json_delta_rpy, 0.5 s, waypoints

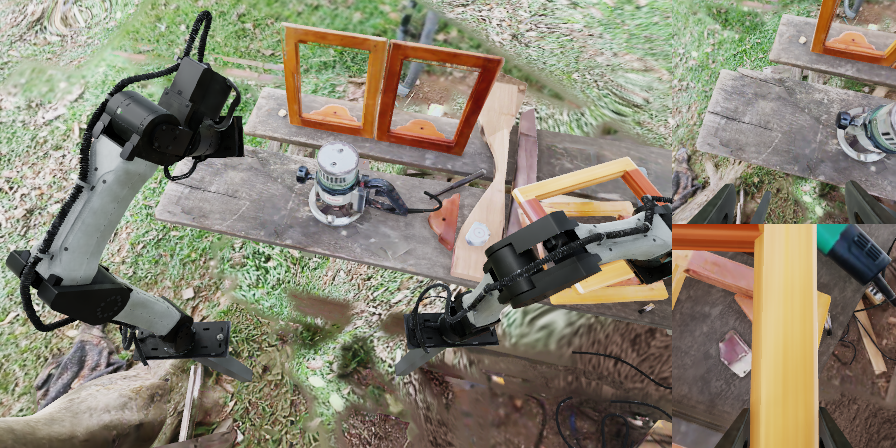R 85 -677 167, 10 -52 -85, -96 -27 4, 41. L 291 165 351, 65 -1 -76, -2 -100 0, 69. Camera -187 -27 898, 47 -3 -88, -4 -100 1

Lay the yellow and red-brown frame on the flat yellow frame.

{"right": {"position": {"x": 6.7, "y": 2.7, "z": -7.3}, "rotation": {"roll": 1.7, "pitch": -1.9, "yaw": 1.1}, "grip": 0.00}}
